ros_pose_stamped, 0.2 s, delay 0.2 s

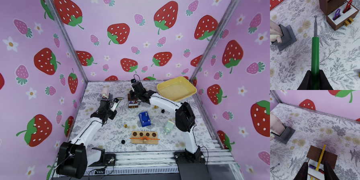R 456 77 183, 70 36 -61, 40 -91 -8, 27. L 319 237 125, 62 -15 -77, -50 -83 -23, 13. Camera -128 76 911, 64 -2 -77, -3 -100 0
right_pose: {position: {x: 0.4562, y: 0.0772, z: 0.1829}, orientation: {x: -0.882, y: -0.166, z: -0.423, w: 0.126}}
right_gripper: {position: 0.0273}
left_pose: {position: {x: 0.3192, y: 0.2368, z: 0.1247}, orientation: {x: -0.896, y: 0.287, z: -0.339, w: 0.022}}
left_gripper: {position: 0.0133}

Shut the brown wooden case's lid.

right_pose: {position: {x: 0.4768, y: 0.0759, z: 0.1472}, orientation: {x: -0.930, y: -0.020, z: -0.368, w: 0.006}}
right_gripper: {position: 0.0281}
left_pose: {position: {x: 0.3279, y: 0.2642, z: 0.0620}, orientation: {x: -0.766, y: 0.536, z: -0.355, w: -0.006}}
left_gripper: {position: 0.0000}
